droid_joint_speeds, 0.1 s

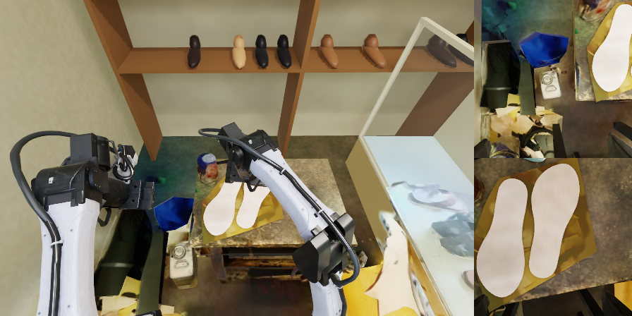R joints 34 116 125 -84 18 40, 387 -35 236, 38 -11 -92, -16 -99 6, 91. L joints 13 78 99 -85 7 12, 276 272 311, 46 -1 -89, -2 -100 0, 91. Camera -45 5 823, 66 0 -75, 0 -100 0

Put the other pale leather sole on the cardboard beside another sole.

[0.01, -0.02, -0.04, 0.01, 0.00, 0.02, 0.00, 0.00, 0.00, 0.00, 0.00, 0.00, 0.00, 0.00]
